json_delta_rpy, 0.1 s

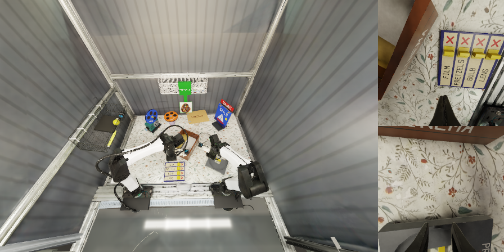R 250 -213 66, 28 22 -94, 86 -49 14, 30. L 196 61 132, 3 -1 -100, -100 -8 -3, 0. Camera -135 -67 901, 63 1 -78, -2 -100 -2

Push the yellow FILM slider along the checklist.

{"left": {"position": {"x": -1.1, "y": -0.2, "z": -5.0}, "rotation": {"roll": 0.3, "pitch": 0.4, "yaw": -0.3}}}
